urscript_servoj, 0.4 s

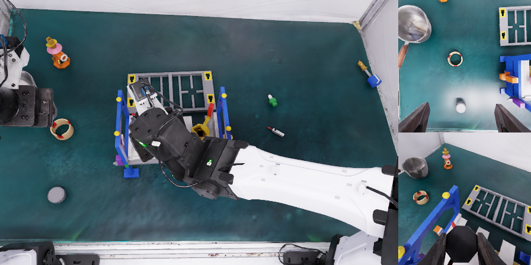R joints 64 100 70 -4 27 17, 284 104 188, 73 47 -49, 53 -85 -4, 39. L joints 2 72 75 -70 1 2, 274 313 225, 40 0 -91, -1 -100 0, 75. Camera -14 21 724, 44 -5 -90, -2 -100 5
servoj([1.1215, 1.7367, 1.2138, -0.0647, 0.4626, 0.2928]) # right
rq_move(148) # right
servoj([0.0269, 1.2567, 1.3106, -1.2159, 0.0107, 0.0359]) # left
rq_move(47) # left

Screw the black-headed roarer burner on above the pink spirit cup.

servoj([1.2298, 1.9402, 1.5273, -0.4459, 0.8554, 0.7419]) # right
rq_move(254) # right
rq_move(46) # left
